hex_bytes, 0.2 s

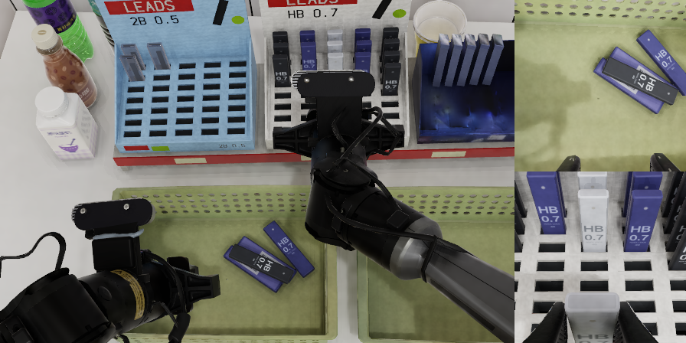R 24 717 438, 3 60 80, 100 0 -4, 19. L -158 696 230, 21 88 43, 98 -21 -4, 30. Camera 879, -9 89 45, 99 10 0

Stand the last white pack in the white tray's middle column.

85A7F1887800800800EBA8008008008017FD7E7B3F
